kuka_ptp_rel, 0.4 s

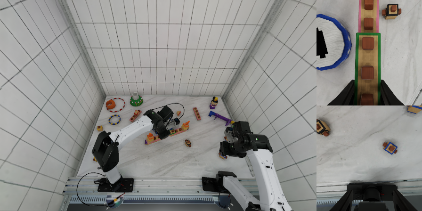R joints 1 51 61 -88 0 1, 135 -315 192, 20 -1 -98, -10 -100 -1, 55. L joints -46 98 85 -58 6 18, 255 14 165, 14 -30 -94, -91 -42 0, 31. Camera -129 61 893, 65 0 -76, 0 -100 0

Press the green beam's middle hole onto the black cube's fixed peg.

R: PTP_REL {A1 0.53, A2 -0.04, A3 -0.05, A4 0.02, A5 0.40, A6 0.28}
R: GRIP(55.6)
L: PTP_REL {A1 -6.97, A2 6.03, A3 3.46, A4 4.95, A5 -2.75, A6 -6.87}
L: GRIP(0.0)
